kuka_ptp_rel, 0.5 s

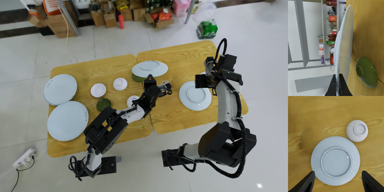R joints -26 92 77 -49 -5 -19, 358 -385 157, 44 -11 -89, -11 -99 7, 79. L joints -48 122 67 40 -39 78, 443 -109 115, 97 -14 -20, -21 -1 -98, 5. Camera 48 -29 802, 37 -4 -93, -11 -99 0

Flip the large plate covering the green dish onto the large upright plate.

R: PTP_REL {A1 0.04, A2 0.63, A3 0.72, A4 -0.85, A5 0.07, A6 2.92}
R: GRIP(79.7)
L: PTP_REL {A1 0.67, A2 -8.96, A3 -0.51, A4 -13.52, A5 1.18, A6 -15.16}
L: GRIP(0.0)
